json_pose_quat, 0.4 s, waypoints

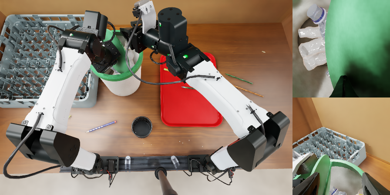R 442 82 356, 62 74 -25, 70 -67 -23, 48. L 394 156 230, 35 -15 -92, 54 -77 33, 0. Camera 63 30 785, 31 0 -95, -2 -100 0
{"right": {"position": [0.442, 0.082, 0.356], "rotation": [0.322, -0.753, -0.244, -0.519], "gripper": 0.048}, "left": {"position": [0.394, 0.156, 0.230], "rotation": [0.130, 0.931, 0.310, 0.145], "gripper": 0.000}}

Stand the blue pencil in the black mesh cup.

{"right": {"position": [0.423, 0.035, 0.359], "rotation": [0.308, -0.760, -0.259, -0.510], "gripper": 0.035}, "left": {"rotation": [0.130, 0.931, 0.310, 0.144]}}
